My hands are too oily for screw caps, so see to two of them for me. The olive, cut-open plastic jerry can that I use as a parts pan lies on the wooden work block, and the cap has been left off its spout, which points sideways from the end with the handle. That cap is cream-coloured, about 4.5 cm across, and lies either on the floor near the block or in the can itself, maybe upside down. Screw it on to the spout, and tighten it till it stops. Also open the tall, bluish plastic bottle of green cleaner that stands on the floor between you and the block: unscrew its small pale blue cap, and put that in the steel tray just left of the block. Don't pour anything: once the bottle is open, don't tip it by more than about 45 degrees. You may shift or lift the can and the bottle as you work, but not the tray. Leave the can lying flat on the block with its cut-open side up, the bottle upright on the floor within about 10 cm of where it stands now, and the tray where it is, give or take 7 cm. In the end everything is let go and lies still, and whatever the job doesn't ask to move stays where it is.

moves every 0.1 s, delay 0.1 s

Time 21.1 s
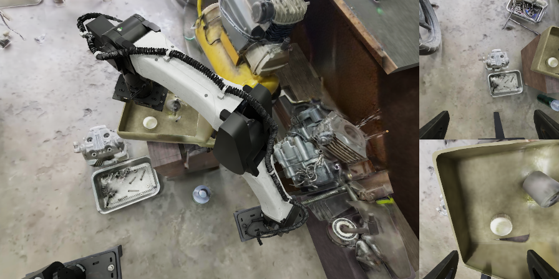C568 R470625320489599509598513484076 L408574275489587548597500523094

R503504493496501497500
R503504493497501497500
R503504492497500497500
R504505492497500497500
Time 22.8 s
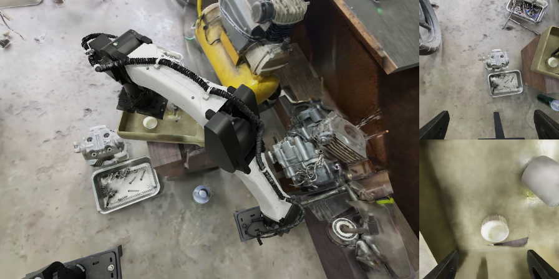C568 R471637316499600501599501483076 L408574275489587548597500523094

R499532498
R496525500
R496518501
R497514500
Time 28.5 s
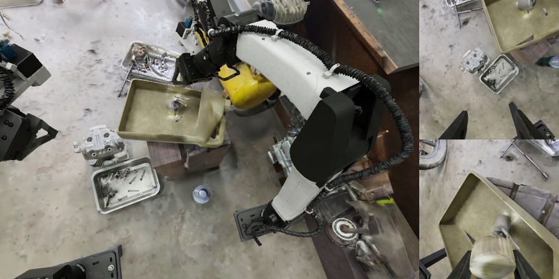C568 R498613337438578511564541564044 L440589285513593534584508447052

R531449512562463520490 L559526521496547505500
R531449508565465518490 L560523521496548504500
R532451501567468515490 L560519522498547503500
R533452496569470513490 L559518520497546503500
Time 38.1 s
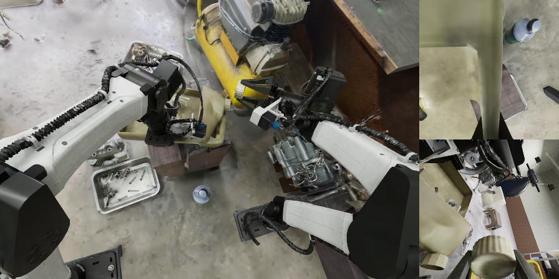C568 R534601322407514535502409540044 L490636296522597490488493401009

R500498501 L498496498
R500498501 L498492498499501500492
R500498501 L499488498499501499492
R500498501 L497483498499502498492
R500498501 L496478499500503497493
R500498501 L492477500500505495493
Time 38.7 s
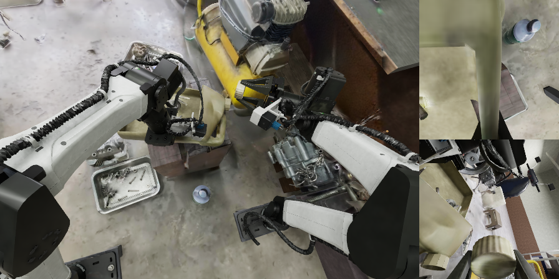C568 R534601322407514535502409540044 L490634296522597490488493401008

R500498501 L488476503500507494493
L481475508501508491493
L477476512503509490493
R500501500 L476477518505510488493
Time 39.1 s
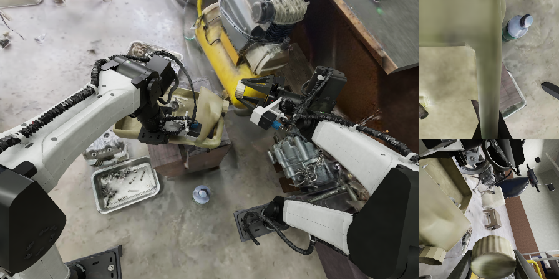C568 R534600322407514535502408540044 L484633296523596486482490402008

R499503499 L476478520506510486493
R499505498501500500490 L479477521507511485493
R499508497 L481479523508512485493
R499511495502499500490 L485480522508512486493
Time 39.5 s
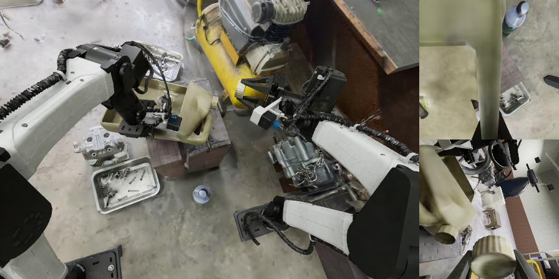C568 R534600322407513535502408539044 L474631299529595485476492403008

R499515493502499499490 L489480520508512486493
R498518492502499499490 L494481516507510488493
R498519491503499499490 L498481513507508489493
R499519492 L502481510506505490493
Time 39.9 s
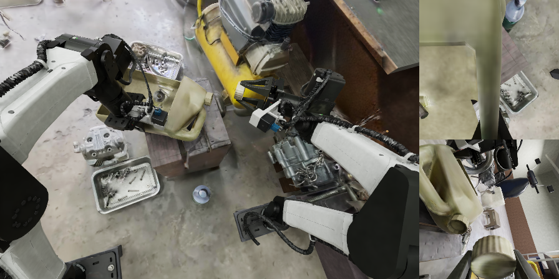C568 R534602321407514535501407538044 L469631303533593484468495405008

R499517493 L504482509506504491493
R499513495 L505482509506503492493
R499513496 L505482510506502492493
R499512496 L505482510505501493493
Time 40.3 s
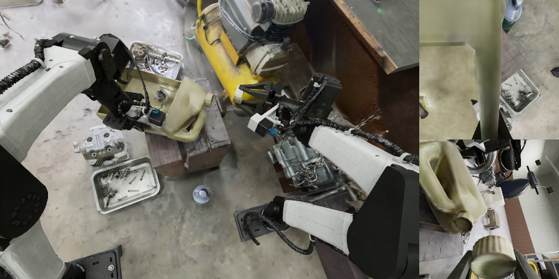C568 R534604320407513535500406535044 L469631302534593483466495406008

R499512496 L505482510505501493493
R499512496 L504482510505501493493
R499512496 L504483510506501493493
R499512496 L504483509505501493493
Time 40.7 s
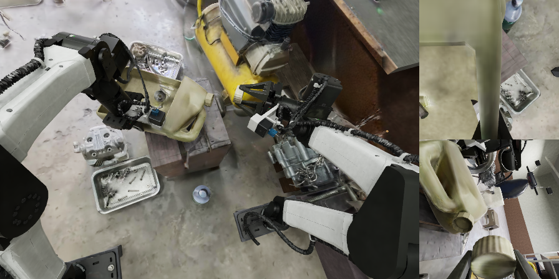C568 R534604320407513535500406535044 L469630303534593483466495406008

R499512496 L504483510505501493493
R499510497 L505483510506501493493
R500507499 L504483510506501493493
R500503499 L504484510506501493493
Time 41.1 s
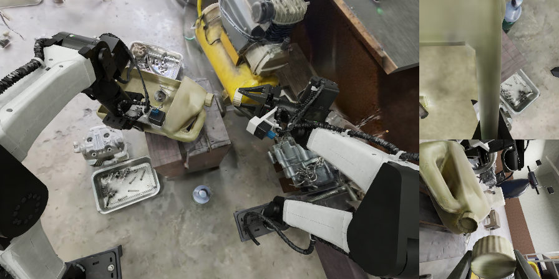C568 R534606319407513535500407536044 L469630303534593483466495406008

L505484510506501493493
L504483510506501493493
L504483510506501493493
L504483510506501493493
L504483510506501493493
L505483510506501493493
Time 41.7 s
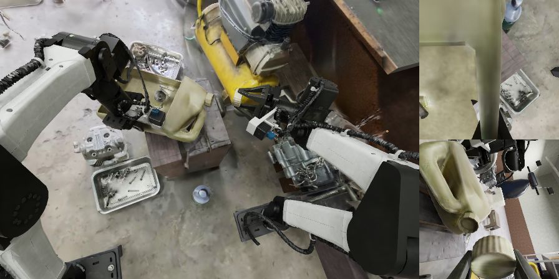C568 R534606319407513535500407536044 L469630303534592483466495406008

L504484509505501493493
L503487507505501495493
L502490505503501496493
L502491504503500497493
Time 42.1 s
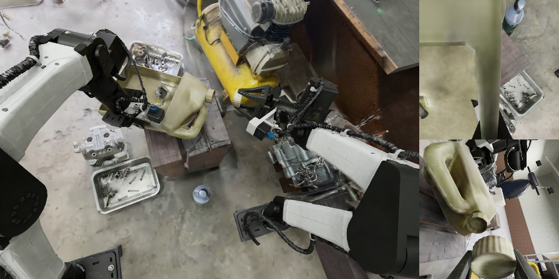C568 R534607319407513535500407536044 L470629304537592485465499406008

L502490504503500497493
L502491504503500497493
L502491504503500497493
L502491504503500497493
L502491504503500497493
L502491504503500497493
L501491504503500497493
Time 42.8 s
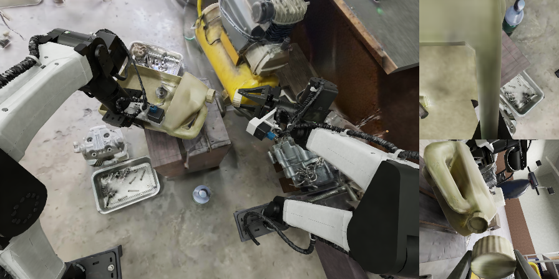C568 R534607319407513535500407536044 L470628304538591485465499406008

L501492504503500498493
L501493503
L501494502
L501494502
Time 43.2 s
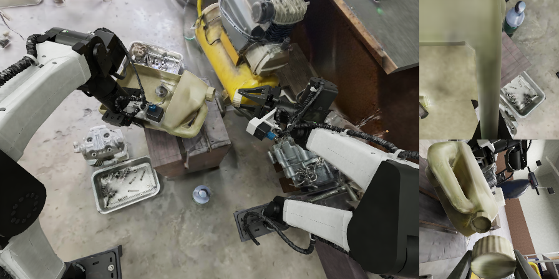C568 R534607319407513535500407536044 L470628305539591486465500406008

L501494502
L501494502
L501494502
L501494502
L501494502
L501494502
L501494502
L501494502
L500495501
L500496501
L500496500
L500496500
R498501501 L500496500
R497502502 L500496500
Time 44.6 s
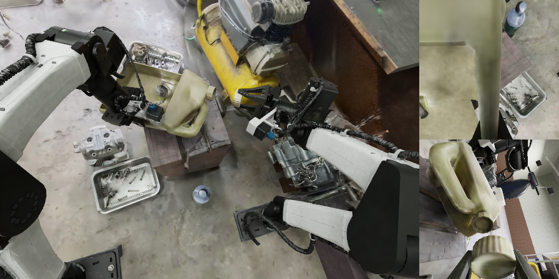C568 R534607319407513535500407536044 L470627305539591486465501406008

R493503504499499500490 L500496500
R489504506 L500497500
R484505508497498500490
R480505509497498500490
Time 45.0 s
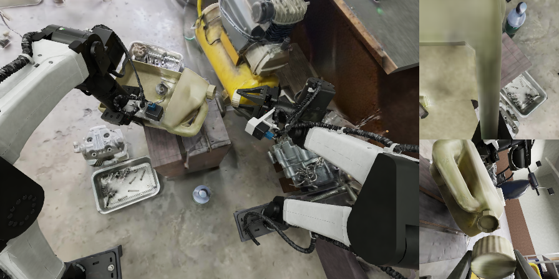C568 R532608319406513533500407536044 L470626305539591487465502406008

R481506511497499500490 L500502500
R482504514497501500490 L500502500
R486501514 L500502500
R488499513499502500490 L500502500
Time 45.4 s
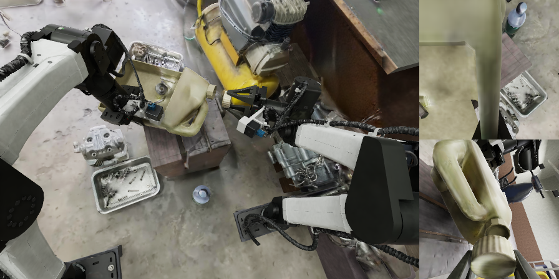C568 R526612321405514529499409541044 L470626305539591487465502406008

R492496511 L500502500
R494496510 L500502500
R496495509 L500502500
R496495508 L500502500
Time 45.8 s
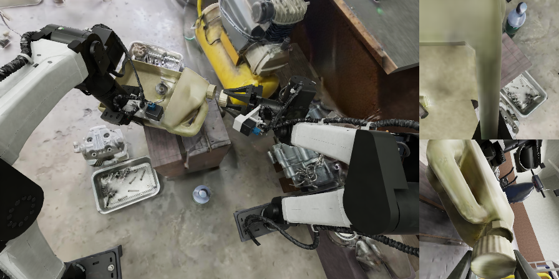C568 R525612322405513529500409541044 L470626305539591487465502406008

R496496508 L500502500
R496496508
R497496507 L500502500
R497496507 L500502500
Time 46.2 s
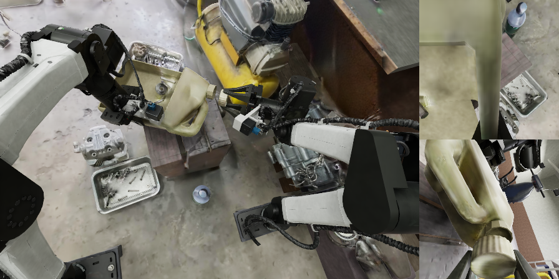C568 R525612322405513529500409541044 L470626305539591487465502406008

R497496507
R497496507
R497496507
R497496507
R497496507
R498495506
R499496505
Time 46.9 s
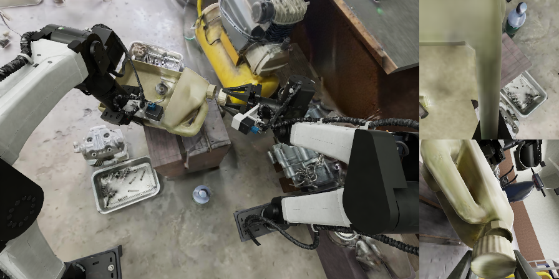C568 R525612323406514530500409541044 L470626305539591487465502406008

R499497503
R499497503
R499497503
R500497503
R500497503
R500497503
R500497502
R500497502
R500498502
R500498502
R500498502
R500498501
R500498501
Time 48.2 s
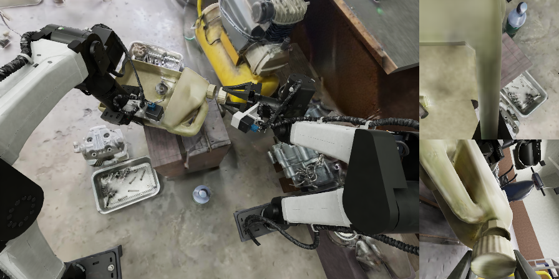C568 R525611323406514531500409541044 L470626305540591488465502406008

R500498501
R500498501
R500498501
R500498501
R500498501
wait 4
R498498500
R497495500
R496495501
R495496501
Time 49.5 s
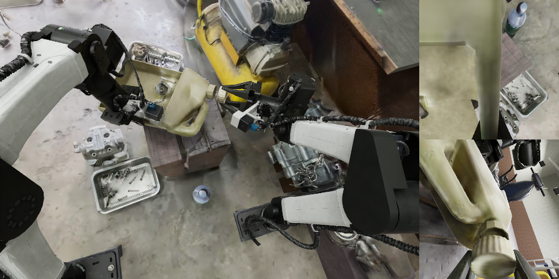C568 R524611324406514530500409540044 L470626305539591487465502406008

R495497501
R494498501
R492498503
R491499504
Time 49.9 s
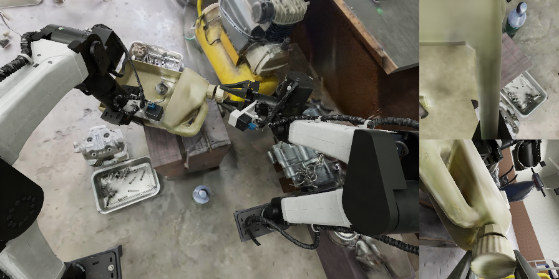C568 R522611324406514530499409541044 L470626305539591487465502406008

R490501505
R488502505
R487501505500498500490
R488501505499497501490
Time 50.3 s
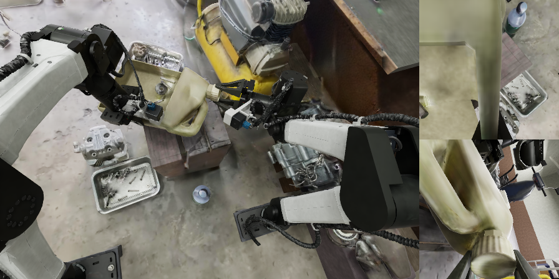C568 R519611325406515530499409541044 L470626305540591487465502406008

R489501505496499499490
R489502503494502497490
R489502501493505501490 L501500498
R492502500492507505490 L501500498
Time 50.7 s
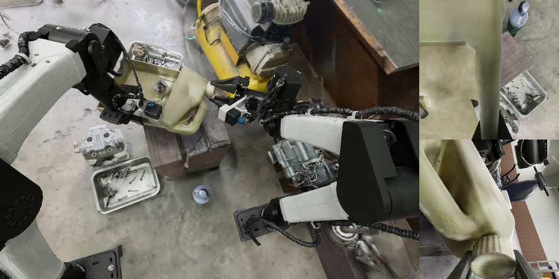C568 R516612327406517531498410544044 L469626306540591488467502406008

R495501498491504509490 L502500498
R497501497491500512490 L503500497
R497501497487496508490 L503500497
R498499495484495504490 L504500496
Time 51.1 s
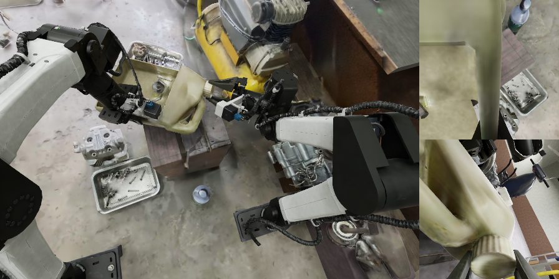C568 R515613328406513532507416554044 L468627306538592489468502405008

R499496495482498503490 L506498496499502498493
R500496494479501505490 L506498496499503498493
R502496493473503507490 L507498495499503498493
R504495493468504509490 L507498495499503498493
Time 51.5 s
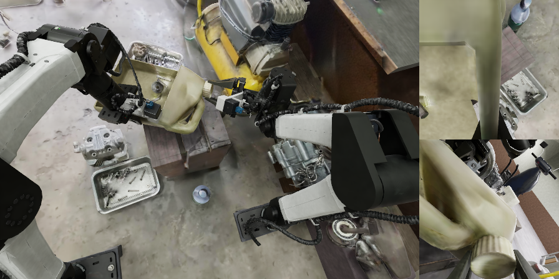C568 R515613328406515530510427568044 L468627306538592489468502405008

R506495493461505511490 L507498495499503498493
R508495493455506513490 L506498495499502498493
R508495492450507514490 L506498496
R510495492447507515490 L506498496
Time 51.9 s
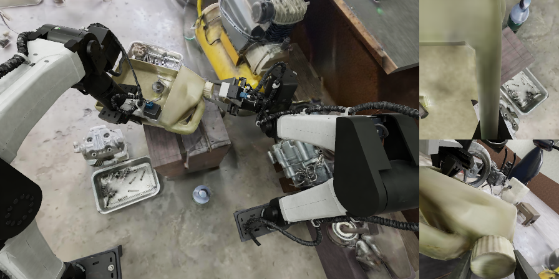C568 R515613328406516530522459589044 L469627306539592489467503406008

R509495492445507517490 L505498496
R508496493444508518490 L504498497
R507496494445507518490 L502499497
R506496494446507518490 L501499497
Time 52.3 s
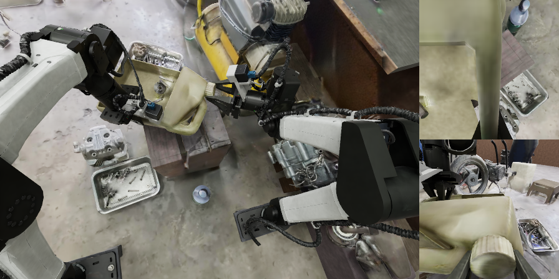C568 R516612328406517530532508594044 L470627306539591489467503406008

R505496494451506516490 L501499497
R504496494455506515490 L501499498
R503496494463504512490 L500499498
R503497495468503511490
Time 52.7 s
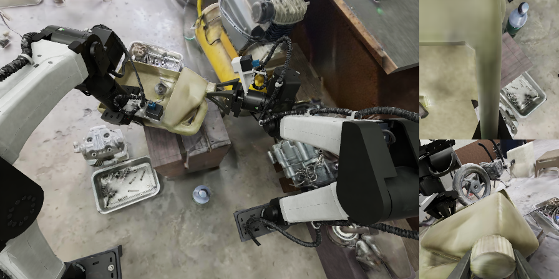C568 R516612327406517530534541585044 L470626304540590486468499405008

R503497496472504509490 L499500503503503501493
R503498497476503508490 L498501506505504501493
R503498497487502504490 L497501507505504502493
R503499497495500501490 L497501508506505502493
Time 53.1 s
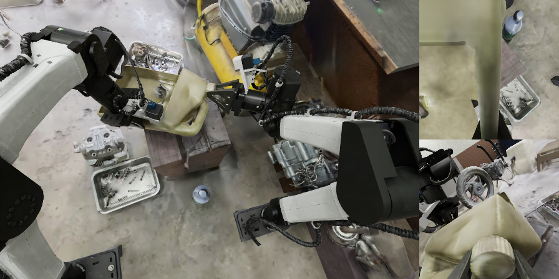C568 R516612327406516529533549581044 L471626303542589484470497405008

R503499496500499500490 L497501508506505502493
R503499496504499498490 L497501508506505502493
R503499496504499498490 L497501509506505502493
R502499496503499499490 L497501508506504502493
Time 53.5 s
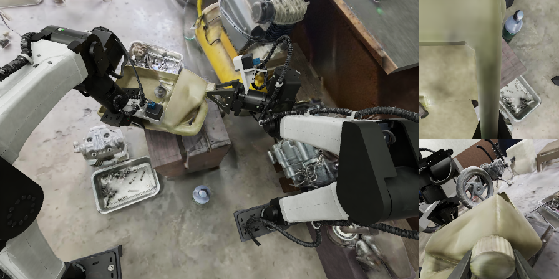C568 R516612327406516530534548581044 L471626303542589484469498405008

R502498496503499499490 L497500507506504502493
R502498496503499499490 L497499507506504502493
R502498496 L497499507506504502493
R502498496 L497499507506504502493
R502498496 L497499507505504502493
R502498496 L497499506505504502493
R502498496 L497499506505504502493
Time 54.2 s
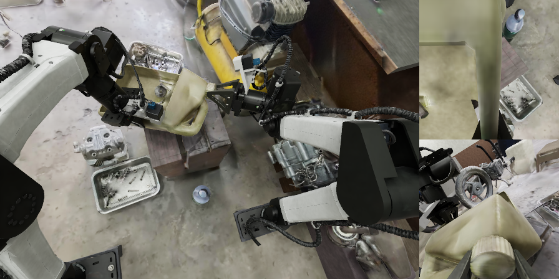C568 R517612327406517530534547581044 L471626304542590485469498405008

R502498496 L497499506505504502493
R501499496 L497499505504503502493
R501499496 L496499505504503502493
R501499496 L497499504504503502493
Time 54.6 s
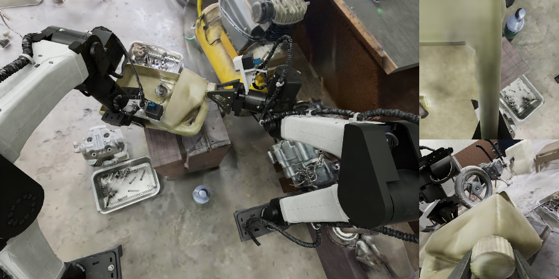C568 R517612327406517530535546581044 L471626304542590485468499405008

R501500496 L497499504504503503493
R501499497 L497499504504503503493
R501500497 L496499504504503503493
R501500497 L496499504504503503493
R501500497 L496499504504503503493
R501500497 L496499504504503502493
R501500497 L496499504504503502493
R500499496 L497499504503502502493
R501500497 L497499503503502502493
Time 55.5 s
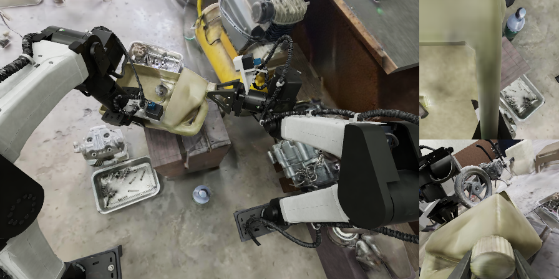C568 R517612327406517530535545582044 L471627304542590486468500405008

R500500497 L497499503503502503493
R500500496499498501519 L497499503503502503493
R500500497499498501519 L496499503503502502493
R500500496499498501517 L496499503503502502493
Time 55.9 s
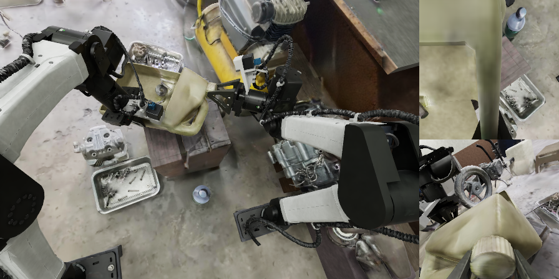C568 R517611327406517529534545583061 L471627304541590486466501406008

L497498503502501502493
L498498502
L498498502
R502501500 L498498502
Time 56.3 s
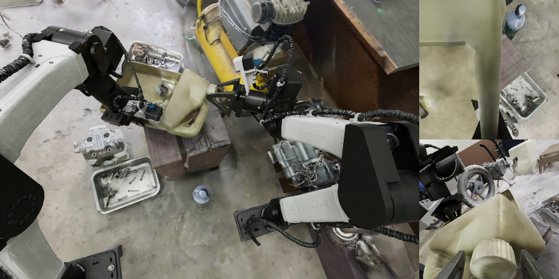C568 R517611326405516528532545583061 L471627305541590486465502406008

R504501500 L498498502
R509500498 L498498502
R514499495 L498498502
R521498487497503498500 L499497502
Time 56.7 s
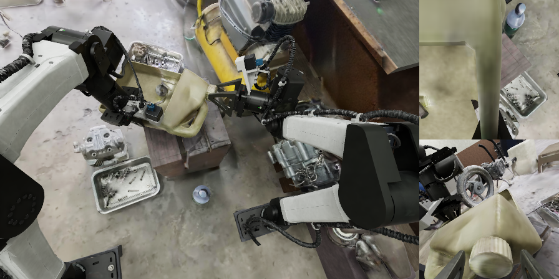C568 R519611327406516529533545583061 L470627305540591486465501406008

R525500478494504495500 L499497502
R529504465488507491500 L500497502
R531509456482510487500 L500497502
R531520445475512482500 L500497502
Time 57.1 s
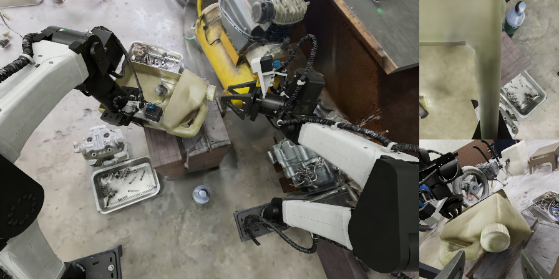C568 R529605320409522536542544579061 L470627305539591486465501406008

R530529438470513477500 L501497502
R523540433468508470500 L501497502
R518541431468502464500 L501497502
R510543429471492456500 L500497502
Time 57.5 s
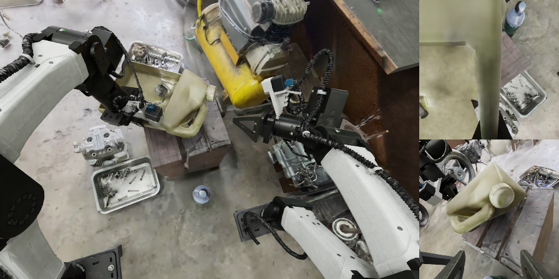C568 R536610303422550538561546564061 L470627305539591486465501406008

R504544426472485450500 L501497502
R501546426477478447500 L500497502
R506544433482477445500 L500497502
R509541446492476447500 L501497502
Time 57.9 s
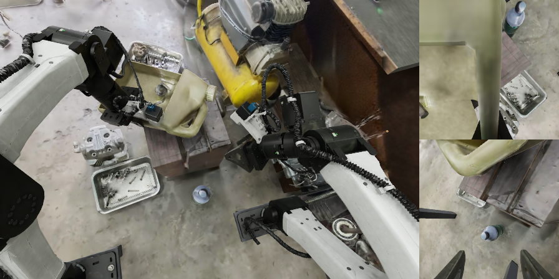C568 R531622280448585506559531575061 L470627305539591486465501406008

R510538459501475450500 L501497502
R508535472510471456500 L501497501
R505533481517468461500 L502497501
R501533486520465464500 L506498499501497501493
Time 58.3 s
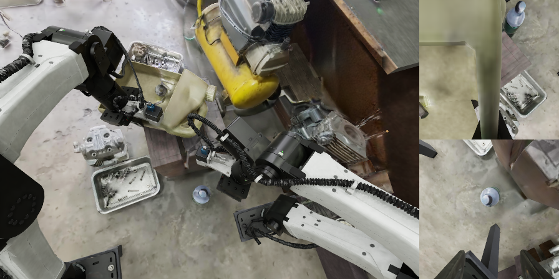C568 R528633264488599495531508595061 L470627305539591486465501406008

R497533488522462467500 L509499497501496503493
R493534490524461470500 L516501493500494505493
R490533492526459473500 L520502489500492506493
R486535493528458476500 L522501487500491507493
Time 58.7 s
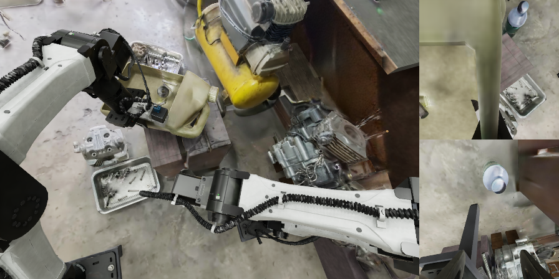C568 R526645255520597513482491598061 L474630303536592485467498405008

R482535494530456478500 L522497488502489507493
R477536494531454481500 L522494488502488507493
R474537493531453483500 L522494487502487507493
R474538493531452484500 L521495488502487508493
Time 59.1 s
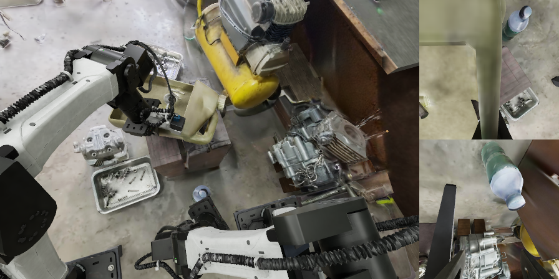C568 R522659248528584547435481573061 L482632299529595487474495404008

R474538492530451484500 L519496489502487508493
R477539494529454484500 L515497491503488507493
R479539496528457485500 L512498493503489506493
R483541502527463486500 L506500495503491504493
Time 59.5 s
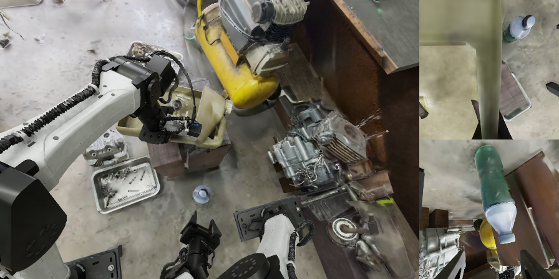C568 R517674242513566574407484531061 L489634296523597489482493402008

R486541505526468487500 L502501497502492503493
R490541508524472488500 L498503498502494503493
R492540509523475489500 L496505498502495503493
R495531509521479490500 L495505497502496503493
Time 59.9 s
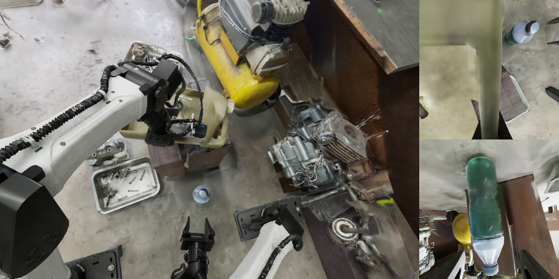C568 R514691241500552586400492505061 L491635296524597491486495401008

R496524509519482491500 L494504497501497503493
R498510510516485493500 L494503496500497503493
R501500511514488494500 L494503496500497503493
R504493512513490494500 L494503496500497503493
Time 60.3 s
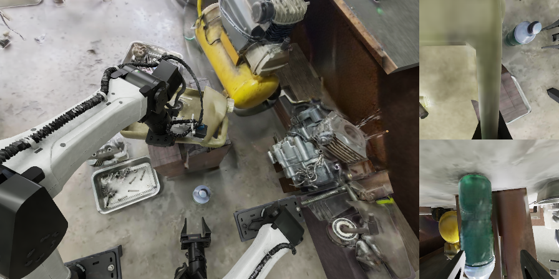C568 R512700240493546589400496495061 L491635296524597492486495401008

R504492511512492495500 L494503496500497503493
R505492510511492495500 L494503496500497503493
R506492511511493495500 L494503496500497503493
R507492511511493495500 L494503496500498503493
